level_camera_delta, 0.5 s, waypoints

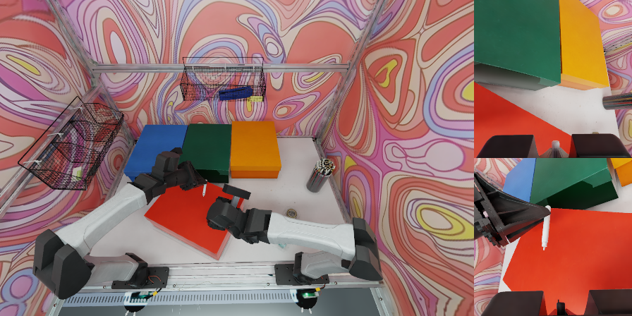R -96 671 275, -50 60 63, 80 60 6, 8. L -131 664 418, 52 61 60, 76 -65 -1, 7. Camera 866, 0 77 64, 100 0 0

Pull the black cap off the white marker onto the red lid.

R510520534510480446492 L409525509512520558493
